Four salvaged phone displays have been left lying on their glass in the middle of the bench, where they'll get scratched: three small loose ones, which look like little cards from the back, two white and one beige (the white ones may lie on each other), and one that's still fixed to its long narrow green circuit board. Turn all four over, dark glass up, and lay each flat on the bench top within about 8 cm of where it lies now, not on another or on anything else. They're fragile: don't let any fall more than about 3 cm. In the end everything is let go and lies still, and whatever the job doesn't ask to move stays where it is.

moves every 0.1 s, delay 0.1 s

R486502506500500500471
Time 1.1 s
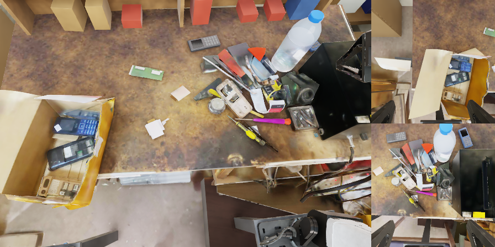C568 R577573307493589545599503510095 L400573290494589544599501511095

R473504512500500500471
R473504513500500500485
R473507516500499501500
R472508518501498501500
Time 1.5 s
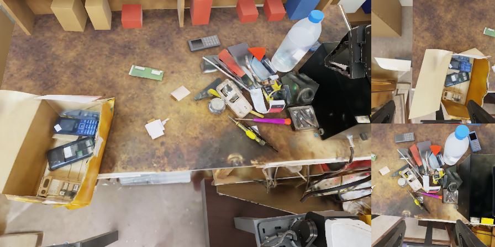C568 R569574310491589544599503515066 L400573290494589544599501511095

R465508520501495501500
R473507515501496501500
R474508516501496501500
R471508517502494501500
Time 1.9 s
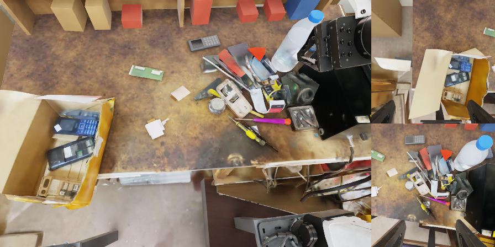C568 R559576314488589544598503521066 L400573290494589544599501511095

R462510520502491501500
R470509516501494501500
R471510517501494502500
R468509518502493502500
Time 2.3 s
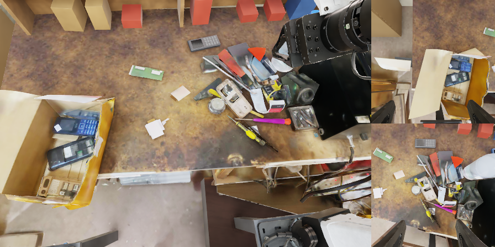C568 R549579319484589543595503530066 L400573290494589544599501511095

R461510520502491502500
R469508516501493502500
R470507517502493502500
R467504518504491503500
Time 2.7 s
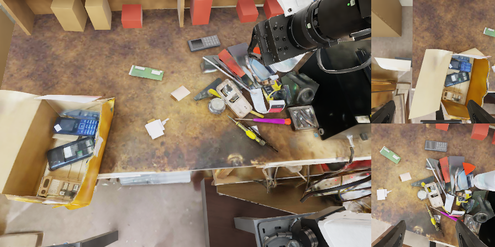C568 R540584323481589541593503538066 L400573290494589544599501511095

R458505521504488503500
R466504517503490503500
R466506517503490503500
R464507516504489504500
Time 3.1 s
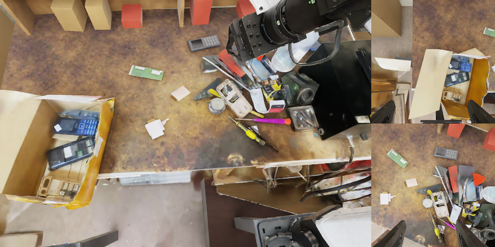C568 R531588328477589540589503545066 L400573290494589544599501511095

R457509519504487504500
R464507515503489504500
R464508516503488504500
R463508516504487504500
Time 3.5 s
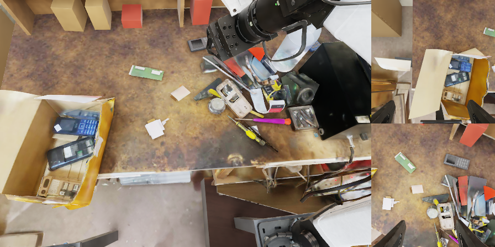C568 R521593333472588539584503554066 L400573290494589544599501511095

R457510519504485504500
R465509514503488504500
R465511514503488504500
R464512514503487504500
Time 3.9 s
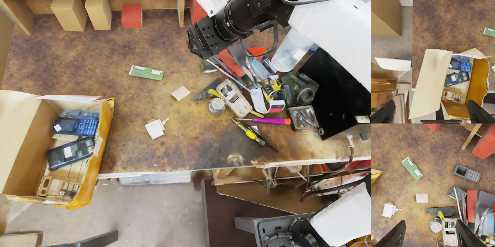C568 R512597337467587537578503563066 L400573290494589544599501511095

R457515517504484504500
R465513512502487504500
R466516511502486504500
R465515512503485504500
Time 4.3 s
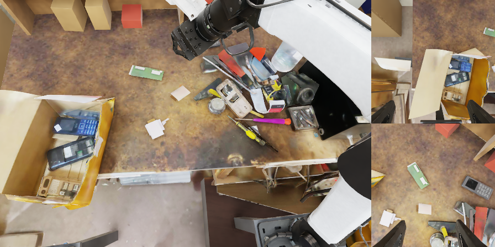C568 R503604342462586534570504571066 L400573290494589544599501511095

R459517515504483505500
R465515510503486504500
R467520508502485504500
R467521509502484505500
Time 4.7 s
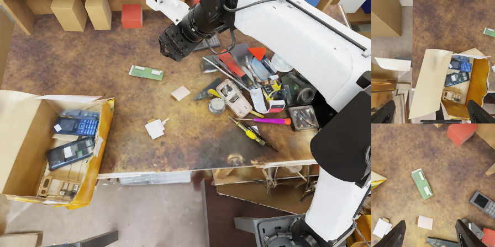C568 R495610346457585530561503579066 L400573290494589544599501511095

R462524513503481506500
R469520508502485505500
R471524504502483504500
R471525503502482505500
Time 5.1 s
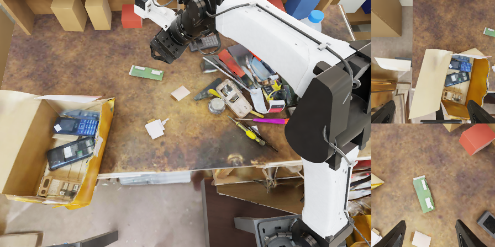C568 R487618350451584525550503586066 L400573290494589544599501511095

R468527507503480506500
R471533505503480506500
R477533501502481505500
R481527499502482505500
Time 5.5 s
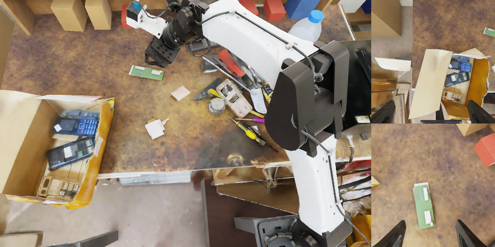C568 R481628352446582519537502593066 L400573290494589544599501511095

R483519500502484506500
R486512500502488506500
R489511499501491505500
R491511498500493504500
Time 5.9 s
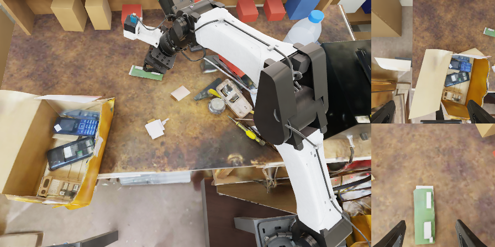C568 R478634353442580514525501597066 L400573290494589544599501511095

R492513498499495503500
R493515498498496503500
R494515498498496502500
R494514497498497502500
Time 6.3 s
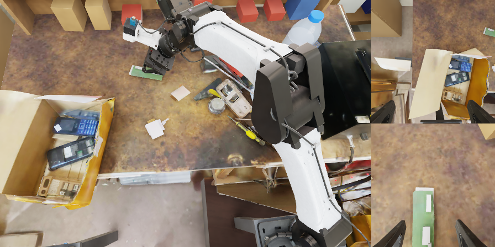C568 R477637353441579513522500598066 L400573290494589544599501511095

R495514497498497502500
R495511497498497503500
R496511497498497502500
R497512495497497502500
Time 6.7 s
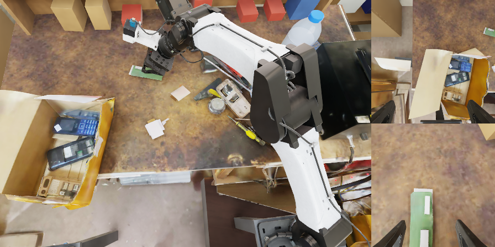C568 R476637354440579514521499598066 L400573290494589544599501511095

R497512494497498501500
R497512494497498501500
R498512493496498501500
R499512494496498501500
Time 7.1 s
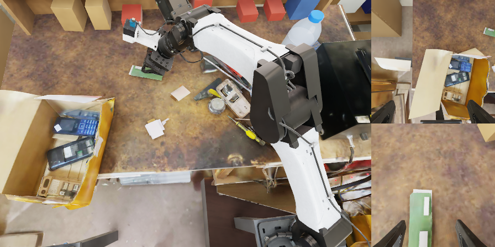C568 R476638354440578514521498598066 L400573290494589544599501511095

R499512494496498501500
R498511494496498501500
R498511494496498501500
R498511494496498501500
R498511494496498501500
R498511493496498501500
R498510494497498501500
R499508495
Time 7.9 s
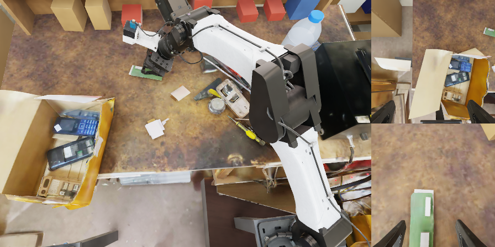C568 R476639353439578513521500598066 L400573290494589544599501511095

R499505497
R499504498
R499503498
R499503498
R499503498
R499503498
R499503498
R499503498
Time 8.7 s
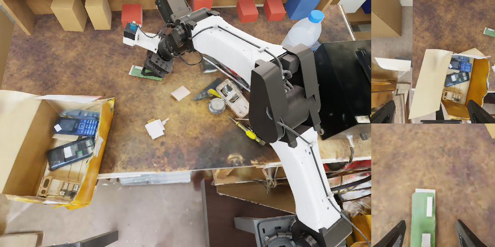C568 R475640353439578512520501598066 L400573290494589544599501511095

R500503498
R500502499
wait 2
R499503498
R497506497
R497507496
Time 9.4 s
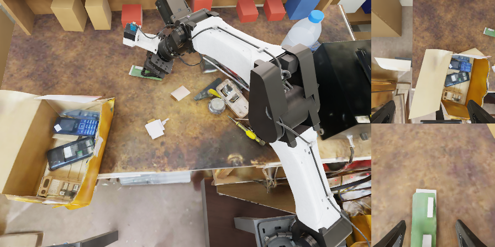C568 R475640353438578511520501598066 L400573290494589544599501511095

R496507496
R494507494
R493506494
R494506495
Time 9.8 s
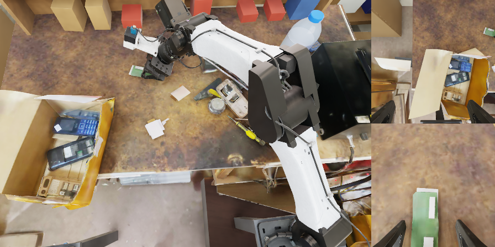C568 R475643352438578511519501598066 L400573290494589544599501511095

R496506498
R498506500
R499508500
R499510499498501499500
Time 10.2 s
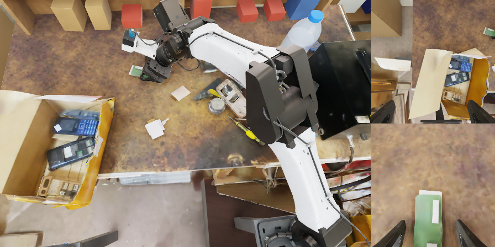C568 R474644351438578511518501598066 L400573290494589544599501511095

R500510498
R500509498
R500508498498501498500
R500511498498501498500
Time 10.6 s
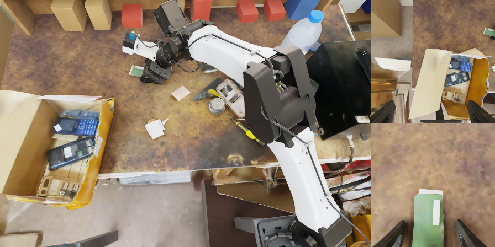C568 R474646351438578510518501598066 L400573290494589544599501511095

R501513497497501498500
R502515497497501497500
R500500500500500500500
hold
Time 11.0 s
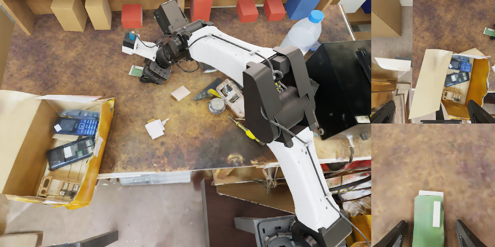C568 R473646351437577510518502598066 L400573290494589544599501511095

hold
hold
R500501499500500500468
R500501497499500500468
R500501497499500500483
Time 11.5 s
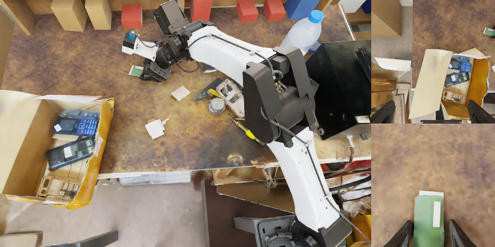C568 R473646351437577510518502598045 L400573290494589544599501511095

R501501498
R501498498
R501496498
R501489497499502500506
R501481497499504500500
R503470495496511504500 L512503504504498498463
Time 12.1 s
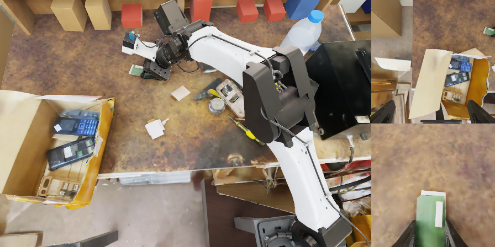C568 R473646351437577510518502598038 L400573290494589544599501511095

R504460493494517506500 L525506508507496495463
R505453492494520508500 L537508511511495492481
R501446498497520510500 L540505514514492491500
R498444503500519511500 L536502516515490490500
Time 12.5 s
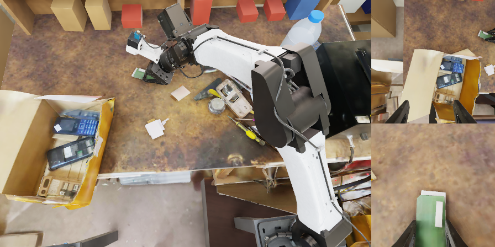C568 R476644346437577510530513595038 L409576291499588548599495511058

R498443504501519513500 L535502519516489488500
R499445502500520513500 L535503521516489486500
R500449501500518512500 L531502520515489487500
R500447501500519514500 L532500520516490486500
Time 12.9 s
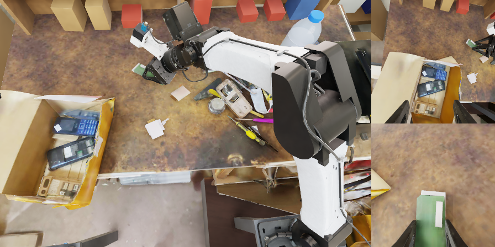C568 R477636343433573517544521587038 L423580294506582557597483515058

R501446499500519515500 L534498521517490484500
R501449500501517514500 L529497518515491485500
R501447500501518515500 L530496520515492483500
R502445498500519517500 L533496521515492481500
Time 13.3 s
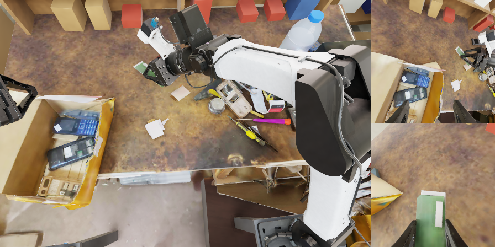C568 R479630340430568523555531578038 L434584297513575565593468517058

R502452499500516515500 L527496517513494484500
R502449498500516517500 L529495517513494482500
R503448498499518519500 L531493518515494479500
R507448492497519521500 L537496518515496476500
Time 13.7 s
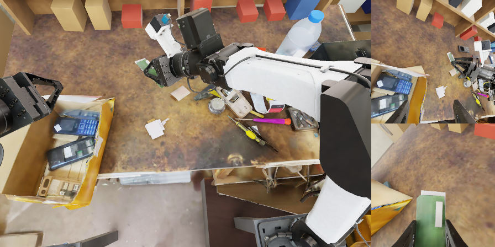C568 R481624337427562529561542567038 L444587301522566572587453517058

R506445491496520523500 L539495518514497474500
R505443492497520524500 L537491519514498472500
R505444493496519525500 L538489518513500471500
R505446493495519526500 L538491517511502470500
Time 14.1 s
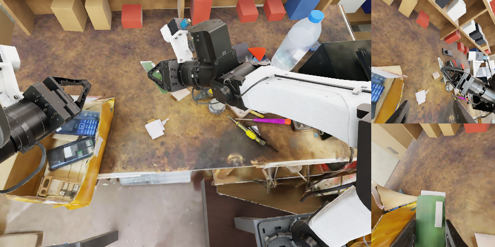C568 R484618330423553535564558551038 L455591304533554577574434514058

R506448494495518526500 L538491515510504470500
R506450493495517527500 L537489512509506470500
R505450493495516527500 L536487510509507470500
R505450494494515528500 L534485508508509470500
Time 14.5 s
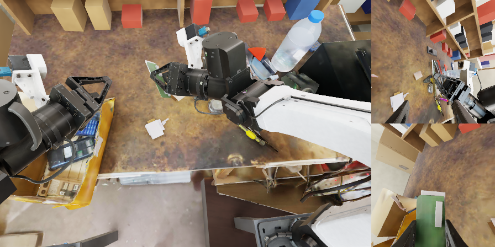C568 R486612325420543541557575533038 L465594307546541579555417511058

R504450495494515529500 L533485507507510470500
R504451496494514529500 L531485505506511470500
R503453496495513528500 L528484503505512472500
R502456499498510523500 L521482500505510478500
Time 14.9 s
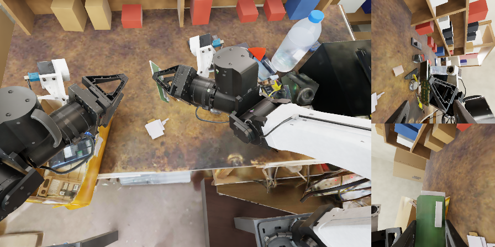C568 R487608321417532546544588517038 L473597310560527575534406507058

R502456500498510523500 L518480499505509480500
R502457501499509523500 L516482498505509482500
R503459500499508522500 L513488498504508484500
R502460500499508522500 L512492497502508486500
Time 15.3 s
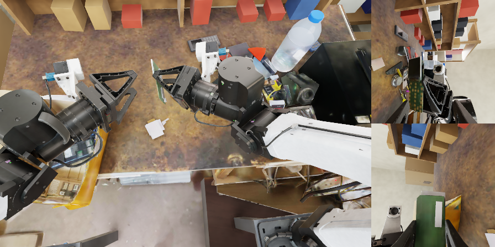C568 R487605319416523549530595506038 L479595311569515570517402505058

R502459500498508523500 L510490497502508486500
R501461500498507523500 L508489498503507488500
R501464501498507521500 L506491497503506490500
R501466502500506518500 L503492497503504493500
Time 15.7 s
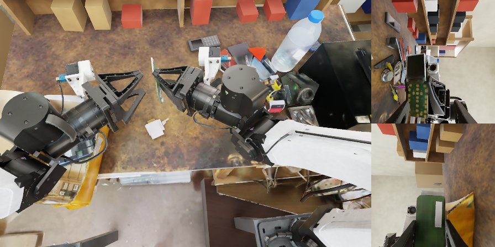C568 R486601318415514551515599498038 L482595311575508566506400505058

R500470502501505514500 L501492498503503495500
R501475503502505511500 L499494498502502497500
R502479503503504508500 L499496499502502498500
R503482504503504506500 L499497499
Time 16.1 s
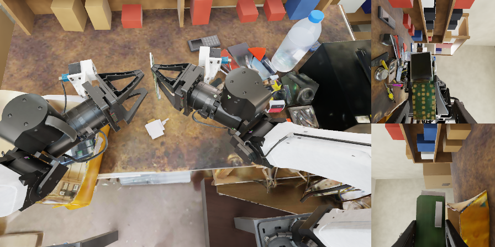C568 R486597318415507553505600495038 L483594310576505564503400505058

R503484504503504505500 L499497499
R503485503503504505500 L499497499
R503485503503504504500 L498497499
R503485504504504504500 L498497500
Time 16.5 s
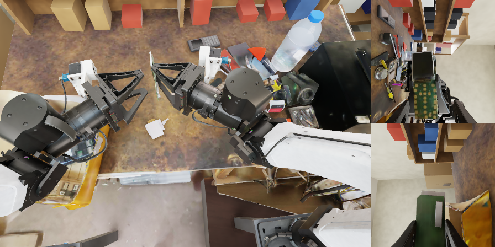C568 R486596318415506553504600494038 L483594310577505564502400504058

R503485503504504504500 L499498499
R503485503504504504500
R503485503504504504500
R503485503504504504500
R503485503504504504500
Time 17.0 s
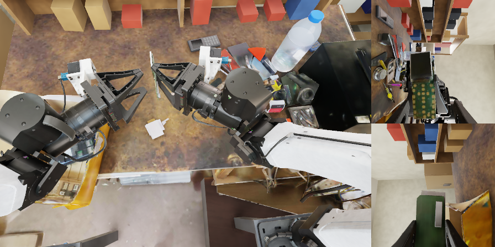C568 R486596318416506553504600494038 L483593310577504564502400504058

R502486503503503504500
R502489502502502503500
R501491501502501502500
R501492500
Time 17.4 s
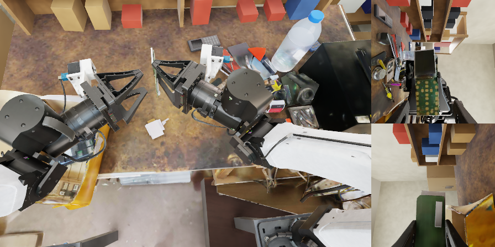C568 R486595319417504555502600496038 L483593310577503563501400503058

R501493500
R501493499
R501493499
R501493499
R501493499
R501493499
R500494499
R500494499
R500494499
R501495500
R501495500
R500496500 L502502501
R500498500 L503503502
R500498500 L508503503
L511500504
